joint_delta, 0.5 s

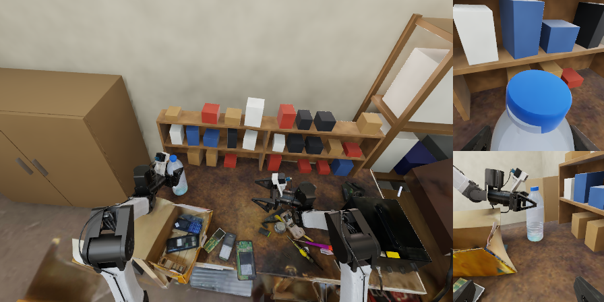R joints 13 125 65 65 -68 11, 433 -46 161, 14 99 4, 98 -14 -11, 94. L joints 10 109 58 35 31 4, 525 312 156, 90 -37 -23, -37 -93 6, 72. Camera -59 60 881, 70 3 -72, 7 -100 3

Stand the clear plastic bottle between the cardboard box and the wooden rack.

R500498500503500499501 L509491494502495491506
